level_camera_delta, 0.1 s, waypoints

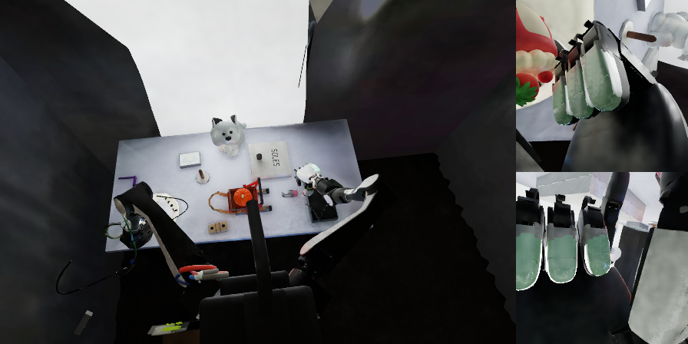R 183 1237 587, -54 82 -19, 34 1 -94, 34, tips 30 96 69, 35 40 76, 15 70 -3, 30 67 -19, 44 66 -31. L -460 1239 452, -39 89 23, 63 7 78, 58, tips 6 -116 87, 4 -33 91, 16 -80 19, 36 -79 13, 54 -79 7. Camera 1281, -1 88 48, 100 1 0

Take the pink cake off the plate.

R500500500499500500506t500499500i500501500 L500479500500499500474
